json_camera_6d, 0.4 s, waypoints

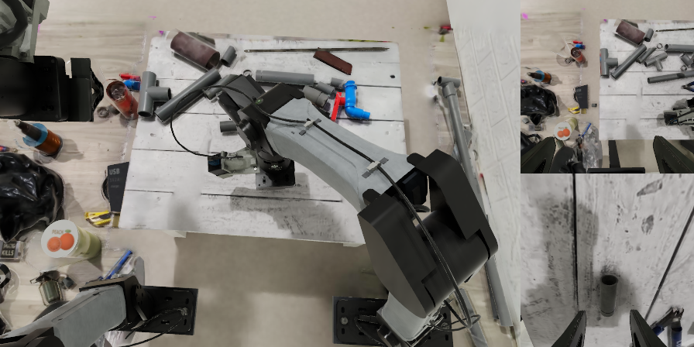R 28 2 711, 5 32 95, -6 -94 32, 41. L -250 -105 467, 6 -19 98, 100 4 -5, 92. Camera 721, -1 -29 -96
{"right": {"position": [0.028, 0.002, 0.711], "rotation": [-0.997, 0.073, 0.031, -0.059, -0.945, 0.323], "gripper": 0.041}, "left": {"position": [-0.250, -0.105, 0.467], "rotation": [0.033, -0.980, -0.196, 0.998, 0.044, -0.053], "gripper": 0.092}}

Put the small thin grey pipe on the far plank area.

{"right": {"position": [0.024, 0.008, 0.713], "rotation": [-0.999, 0.039, 0.026, -0.029, -0.952, 0.305], "gripper": 0.042}, "left": {"position": [-0.250, -0.105, 0.467], "rotation": [0.033, -0.980, -0.196, 0.998, 0.044, -0.053], "gripper": 0.092}}
